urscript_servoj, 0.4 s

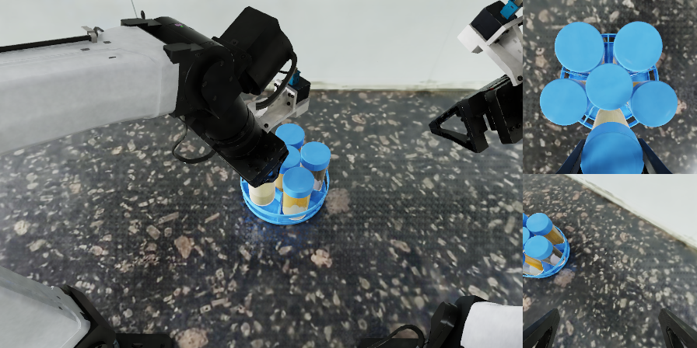R joints -27 72 64 -60 -36 -55, 285 -264 197, 54 39 -75, 58 -82 -1, 94. L joints -41 84 64 -49 2 6, 247 10 122, 24 -26 -93, -73 -69 0, 48. Camera -78 -1 547, 59 2 -81, 2 -100 -1
servoj([-0.4796, 1.2515, 1.1189, -1.0537, -0.6271, -0.9648]) # right
rq_move(1) # right
servoj([-0.7072, 1.4720, 1.1158, -0.8551, 0.0430, 0.0962]) # left
rq_move(127) # left

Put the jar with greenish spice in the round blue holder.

servoj([-0.7039, 1.4622, 1.0955, -0.8373, 0.0503, 0.0990]) # left
rq_move(247) # left
